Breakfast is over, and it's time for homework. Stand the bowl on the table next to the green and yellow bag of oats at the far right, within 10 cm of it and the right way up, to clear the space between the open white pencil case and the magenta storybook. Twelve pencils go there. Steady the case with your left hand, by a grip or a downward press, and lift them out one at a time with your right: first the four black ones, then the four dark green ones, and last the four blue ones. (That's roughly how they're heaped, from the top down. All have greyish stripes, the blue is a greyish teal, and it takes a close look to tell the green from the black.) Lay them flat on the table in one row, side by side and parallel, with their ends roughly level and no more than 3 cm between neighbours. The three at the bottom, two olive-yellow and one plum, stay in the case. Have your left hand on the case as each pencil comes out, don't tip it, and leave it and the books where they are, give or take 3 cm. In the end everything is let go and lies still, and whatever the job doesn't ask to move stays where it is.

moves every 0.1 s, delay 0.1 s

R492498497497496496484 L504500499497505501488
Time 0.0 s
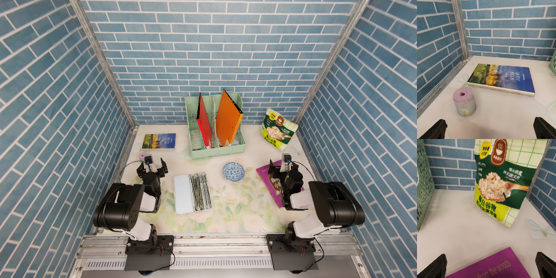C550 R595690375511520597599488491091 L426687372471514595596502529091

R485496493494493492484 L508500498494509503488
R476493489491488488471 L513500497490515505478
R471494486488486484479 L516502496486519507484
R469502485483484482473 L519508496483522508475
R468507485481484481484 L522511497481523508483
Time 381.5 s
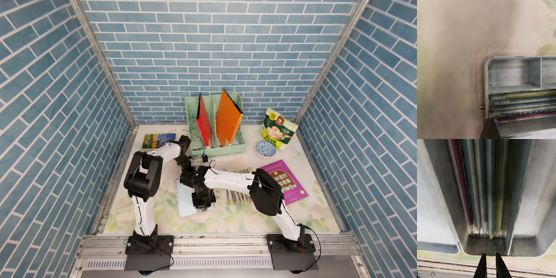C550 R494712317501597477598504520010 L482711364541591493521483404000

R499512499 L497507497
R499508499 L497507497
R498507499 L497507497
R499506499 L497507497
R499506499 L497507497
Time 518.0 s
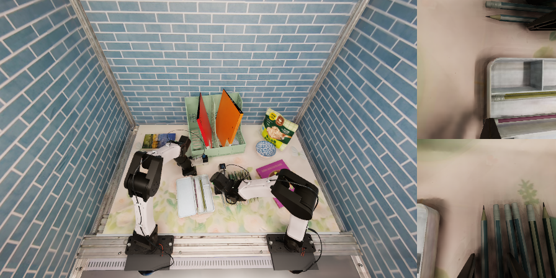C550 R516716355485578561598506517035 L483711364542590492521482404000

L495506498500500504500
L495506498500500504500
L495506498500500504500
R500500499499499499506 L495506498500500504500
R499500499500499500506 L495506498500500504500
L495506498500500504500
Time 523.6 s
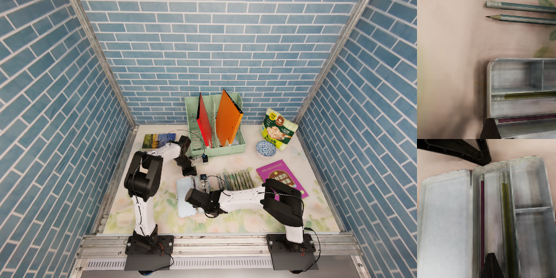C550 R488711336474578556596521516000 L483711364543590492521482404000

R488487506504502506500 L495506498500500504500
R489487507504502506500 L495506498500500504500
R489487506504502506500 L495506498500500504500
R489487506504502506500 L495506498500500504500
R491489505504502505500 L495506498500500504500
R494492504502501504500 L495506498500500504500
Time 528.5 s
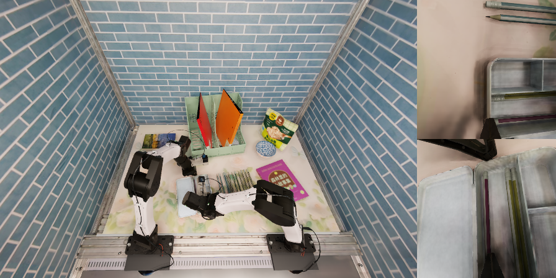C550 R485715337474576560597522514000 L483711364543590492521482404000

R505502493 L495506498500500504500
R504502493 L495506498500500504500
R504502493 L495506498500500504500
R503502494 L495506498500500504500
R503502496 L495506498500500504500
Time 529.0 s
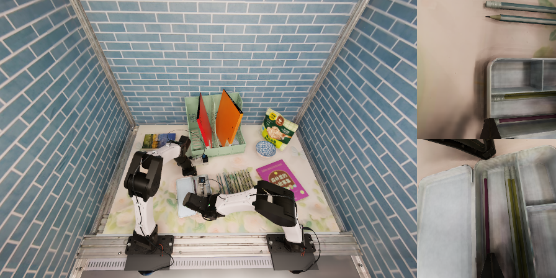C550 R485715336473575560596522515000 L483711364543590492521482404000

R501501498 L495506498500500504500
L495506498500500504500
R499497502 L495506498500500504500
R499497502 L495506498500500504500
R499497502 L495506498500500504500
R499497502 L495506498500501504500
R499497502 L495506498500501504500
R499497502 L495506498500500504500
R499497502 L495506498500500504500
R499497502 L495506498500500504500
R499493502501501503500 L495506498500500504500
R499488503500501505500 L495506498500500504500
R498486506500501508500 L495506498500500504500
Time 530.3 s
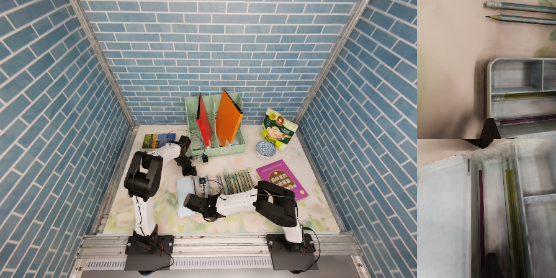C550 R487716333473578557596521516000 L483711364543590492521482404000

R496483509501501510500 L495506498500500504500
R493485513501501511500 L495506498500500504500
R490486514502502512500 L495506498500500504500
R489488511503501510500 L495506498500500504500
R490488508503501508500 L495506498500500504500
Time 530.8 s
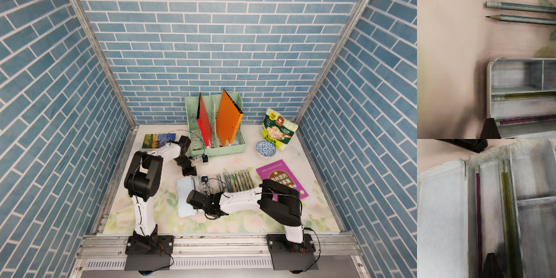C550 R487715335470578555595527514000 L483711364543590492521482404000

R490487508504501507500 L495506498500500504500
R491487508504501507500 L495506498500500504500
R491487508504501506500 L495506498500500504500
R493488507504501505500 L495506498500500504500
R496492506503501503500 L495506498500500504500
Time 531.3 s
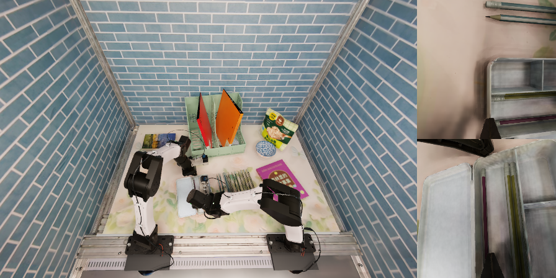C550 R485713336466576555594531515000 L483711364543590492521482404000

R498495505502501502500 L495506498500500504500
R500498504 L495506498500500504500
R501499502 L495506498500500504500
L495506498500501504500
L495506498500500504500
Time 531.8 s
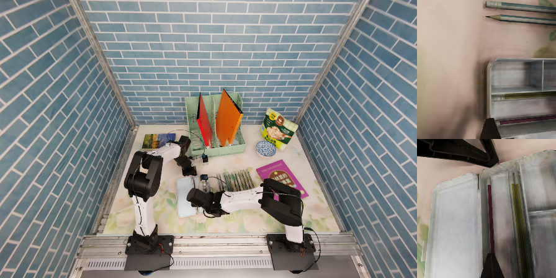C550 R485712337465574557593533514000 L483711364543590492521482404000

L495506498500500504500
L495506498500500504500
R499503500 L495506498500500504500
R497506500501500501500 L495506498500500504500
R496507501 L495506498500500504500
R497510500500500500500 L495506498500500504500
R499515499 L495506498500500504500
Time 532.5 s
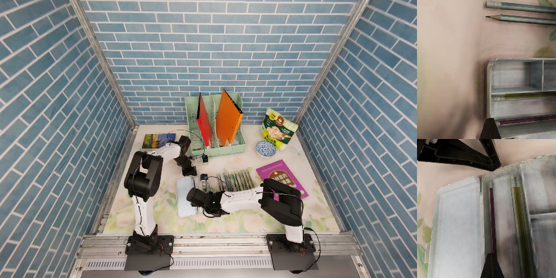C550 R484711338464573558593535514000 L483711364543590492521482404000

R501519498499499496500 L495506498500500504500
R502519498499499496500 L495506498500500504500
R502519498498499496500 L495506498500501504500
R502518498498500496500 L495506498500500504500
R502518498498500496500 L495506498500500504500
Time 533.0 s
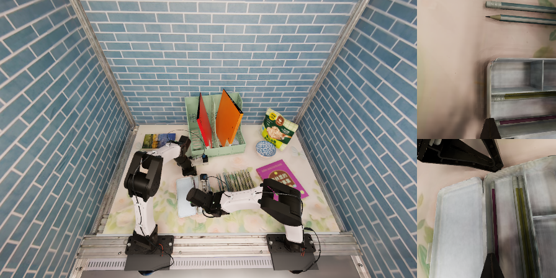C550 R483711338463573558593535515000 L483711364543590492521482404000

R502518498498500496500 L495506498500500504500
R502518497498500496500 L495506498500500504500
R502517497498500497500 L495506498500500504500
R502517496497499497500 L495506498500500504500
R500507497 L495506498500500504500
R499501497 L495506498500500504500
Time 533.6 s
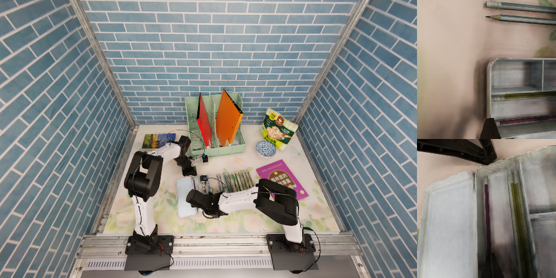C550 R484715338466574559594532514000 L483711364543590492521482404000

R499502497 L495506498500500504500
R499501497 L495506498500500504500
R500501498 L495506498500500504500
R500501498 L495506498500500504500
R500501498 L495506498500500504500
R500501498 L495506498500501504500
R500501498 L495506498500501504500
R500501498 L495506498500500504500
R500501498 L495506498500500504500
R500501498 L495506498500500504500
R500501498 L495506498500500504500
R500501498 L495506498500500504500
R500501497 L495506498500500504500
R499501495 L495506498500500504500
R499501494 L495506498500500504500
R499501494 L495506498500500504500
R500501493 L495506498500500504500
R500500492 L495506498500500504500
R500501492 L495506498500500504500
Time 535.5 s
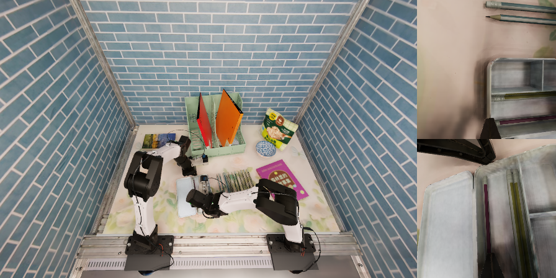C550 R484715338466574559594533513000 L483711364543590492521482404000

R500501492 L495506498500500504500
R500501492 L495506498500501504500
R500501492 L495506498500500504500
R500501493 L495506498500500504500
R500501493 L495506498500500504500
R500501493 L495506498500500504500
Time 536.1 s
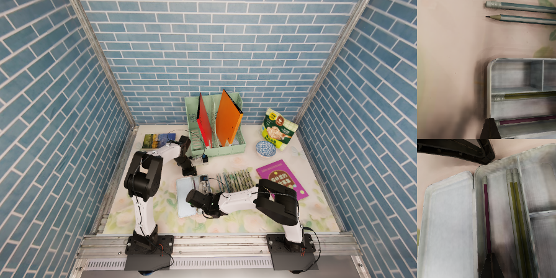C550 R484715338466573559594533513000 L483711364543590492521482404000

R501501494 L495506498500500504500
R501501496 L495506498500500504500
R501501497 L495506498500500504500
R501501499 L495506498500500504500
L495506498500500504500
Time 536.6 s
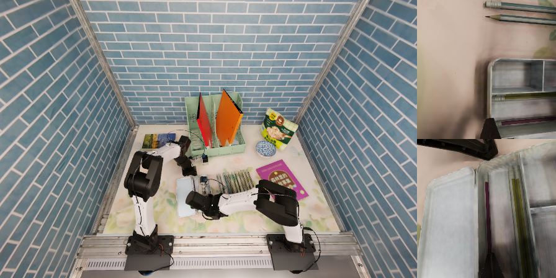C550 R484715336466574558594532514000 L483711364543590492521482404000

L495506498500500504500
R501501498 L495506498500501504500
R502501497 L495506498500501504500
R502501496 L495506498500500504500
R502501496 L495506498500500504500
R502501498 L495506498500500504500
R502501500 L495506498500500504500
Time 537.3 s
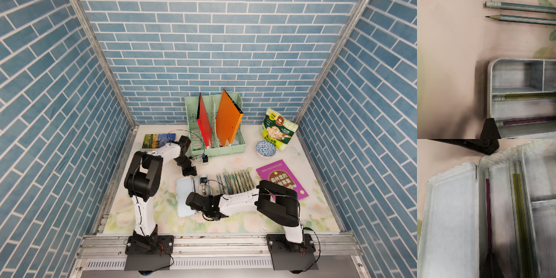C550 R484715335465574558593533514000 L483711364543590492521482404000

R502501501 L495506498500500504500
R502501501 L495506498500500504500
R502501501 L495506498500500504500
R502501501 L495506498500500504500
R501501501 L495506498500500504500
L495506498500500504500
L495506498500500504500
L495506498500500504500
L495506498500500504500
L495506498500500504500
L495506498500501504500
R502496501 L498494501503500501500
R503491502 L501482504506500498500
R504483502 L502474505508500497500
R506476502 L501466507511499497500
R508467504 L501459508513499497500
R507457508503502504500 L503453510514500496500
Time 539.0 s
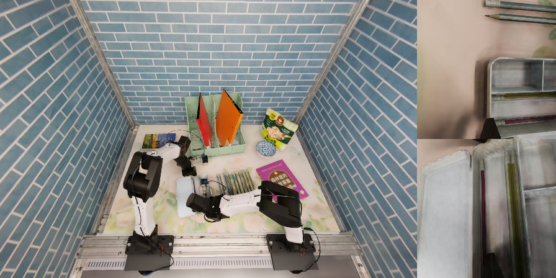C550 R487715331469579553595527515000 L482710363542590494521483404000

R504452512505503506500 L504455511514500495500
R502456514506504507500 L504462509511500496500
R502464514506504506500 L504467508510500496500
R501469514506504506500 L503469508509500496500
R501469515506504507500 L503469508509500496500
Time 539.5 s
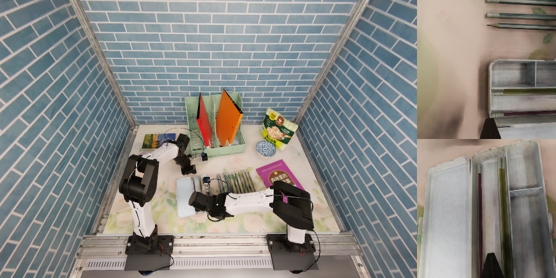C550 R491708330469580552595526516000 L483705364543590498521488403000

R499467515507504508500 L504468508510500496500
R498465516507504508500 L504467508510500496500
R496467516507504508500 L503468508510500496500
R495470517507504508500 L503470507509500496500
R494472517507504508500 L503471507509500497500
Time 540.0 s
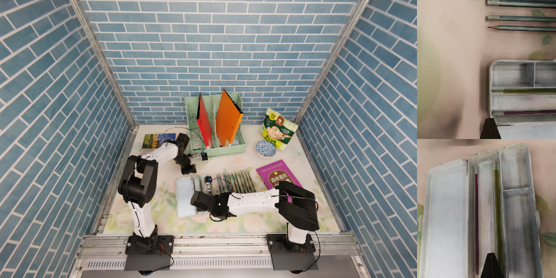C550 R492706329469580551595526516000 L483704364544590499521489403000

R494473517507504508500 L503472507508500497500
R493472517507504508500 L503472507508500497500
R493472517507504508500 L503474506508500497500
R493474515507503508500 L503480506506500497500
R493480514506503506500 L503488505504500498500
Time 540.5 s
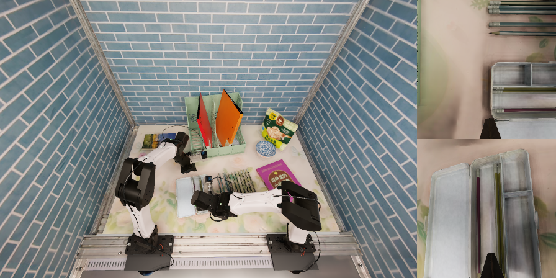C550 R492703330467578553594529515000 L483698365545589505521495402000

R494487511504502504500 L503495504
R496493507503501502500 L502498503
R496496503 L502499502
R498499501 L502499501
hold
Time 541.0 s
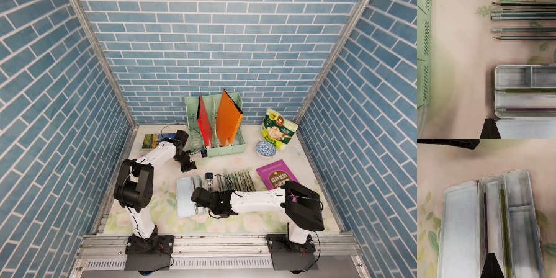C550 R491699333466574557594532515000 L483697366546589506521496402000

hold
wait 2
R511492499499500500524 L491495495500500499536
R522483499499500500524 L480489491500500500536
R533475499499500500538 L472485486500500500533
R542475497498499498522 L467484482499501500510
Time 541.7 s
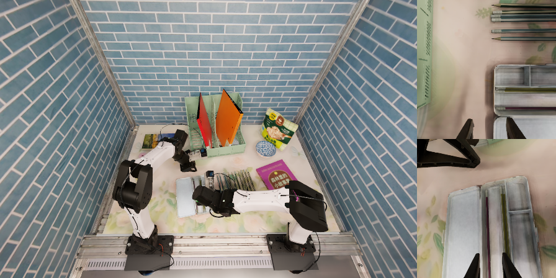C550 R493692334463572559592535514033 L481694366547588508521498402040

R540486495497499495512 L470490480498502501505
R539493493496498494500 L473496477496502501500
R537498492496498493500 L476499477495503501500
R536499491496498493500 L478499479496502501500
R530500492496498494500 L481499482496502501500
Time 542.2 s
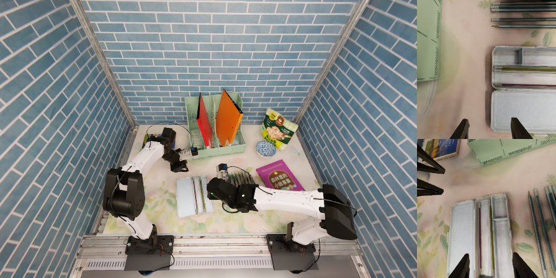C550 R505681335463570561592537514044 L471688362547588509522498402045

R525503492496497494500 L488501484497502501500
R523507492495497494500 L492504486497502500500
R520509492495497494500 L495505488497502500500
R518509492495498494500 L495505490497501500500
R515509492496498495500 L495505491497501501500
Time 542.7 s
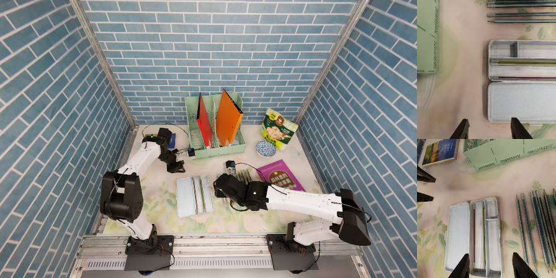C550 R511677335463571560592536514044 L469687361547588508521498402045

R515509492496498495500 L495505491497501501500
R514508493496498496500 L496505492
R514508493496498496500 L497503495
R512510493496498496500 L498501497
R509512493496498496500
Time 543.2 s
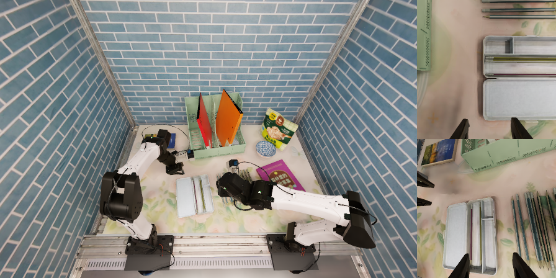C550 R514675335464571560593535515044 L468688358546588505520496402045

R508513493496498496500
R507514493496499496500
R507513493496499496500
R506513494496499497500
R505511494497499497500
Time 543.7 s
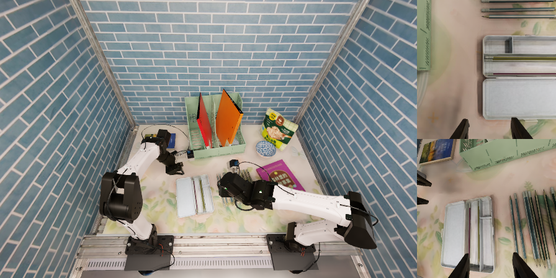C550 R515676334465573559593533515044 L468688358546588506520496402045

R503507496
R501503498
hold
hold
hold
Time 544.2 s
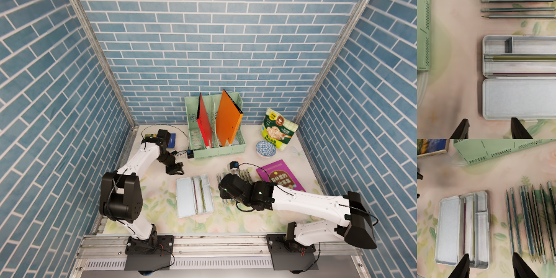C550 R516678333466575557594532515044 L468688358546588506520496402045

hold
hold
hold
hold
hold
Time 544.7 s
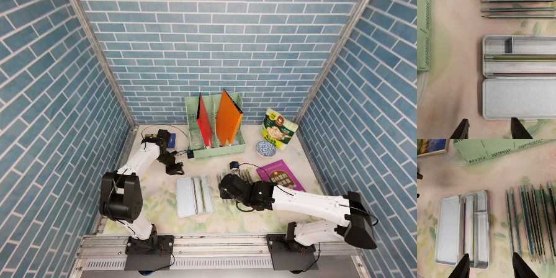C550 R516678333466575557594532515044 L468688358546588506520496402045

hold
hold
hold
hold
hold
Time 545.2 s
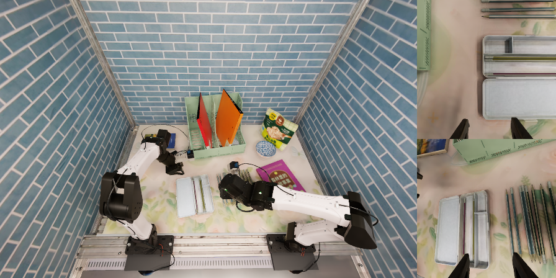C550 R516678333466575557594532515044 L468688358546588506520496402045

done
